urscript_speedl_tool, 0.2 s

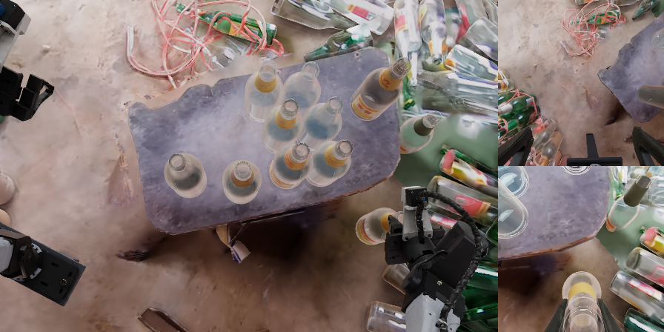R 286 1020 103, -8 77 63, 99 1 11, 28. L -345 765 294, 21 89 40, 89 0 -46, 93. Camera 1078, 0 98 20, 100 0 0

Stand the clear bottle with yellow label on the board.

speedl(in_tool([0.002, -0.002, -0.009, 0.00, 0.00, 0.00]), a=5) # right
rq_move(255) # right
speedl(in_tool([0.000, 0.000, 0.000, 0.00, 0.00, 0.00]), a=5) # left
rq_move(0) # left
